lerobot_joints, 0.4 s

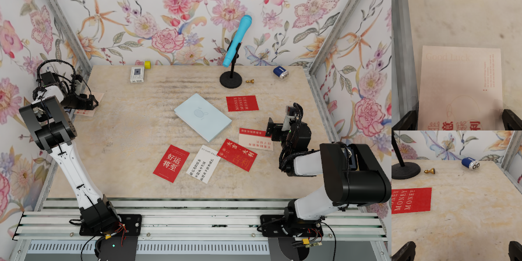R joints -1 89 16 54 5 -2, 374 -323 91, 95 -11 -31, -9 -99 7, 92. L joints 30 141 111 -35 24 30, 524 522 11, 54 -15 -83, -13 -99 10, 92. Camera -134 17 823, 53 0 -85, 0 -100 0
{"right_j1.pos": -0.8, "right_j2.pos": 88.7, "right_j3.pos": 16.2, "right_j4.pos": 54.3, "right_j5.pos": 5.4, "right_j6.pos": -2.2, "right_grip.pos": 100, "left_j1.pos": 29.8, "left_j2.pos": 140.8, "left_j3.pos": 110.7, "left_j4.pos": -34.8, "left_j5.pos": 23.6, "left_j6.pos": 29.9, "left_grip.pos": 100}

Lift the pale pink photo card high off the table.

{"right_j1.pos": -0.8, "right_j2.pos": 88.7, "right_j3.pos": 16.2, "right_j4.pos": 54.3, "right_j5.pos": 5.4, "right_j6.pos": -2.2, "right_grip.pos": 100, "left_j1.pos": 28.6, "left_j2.pos": 140.4, "left_j3.pos": 112.5, "left_j4.pos": -39.7, "left_j5.pos": 22.1, "left_j6.pos": 29.5, "left_grip.pos": 100}
